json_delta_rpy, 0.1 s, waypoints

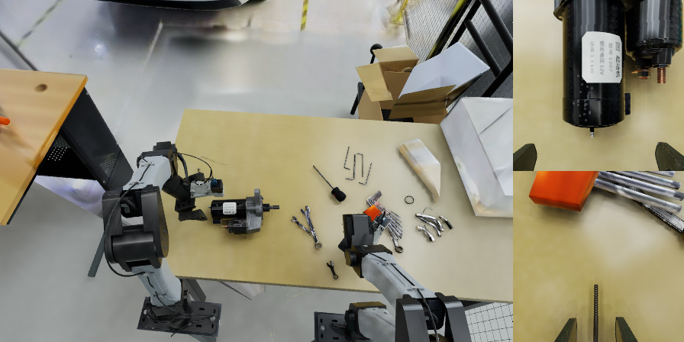R 231 -269 26, 44 -35 -83, -61 -79 1, 31. L 302 211 80, 6 -48 -88, -99 -10 -1, 92. Camera -109 30 918, 54 3 -84, 8 -100 1

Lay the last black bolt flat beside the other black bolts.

{"right": {"position": {"x": -0.9, "y": 3.0, "z": -0.3}, "rotation": {"roll": 0.4, "pitch": -1.5, "yaw": -0.5}, "grip": 0.34}, "left": {"position": {"x": 0.1, "y": 0.7, "z": -0.1}, "rotation": {"roll": 0.5, "pitch": -0.1, "yaw": -0.3}, "grip": 1.00}}
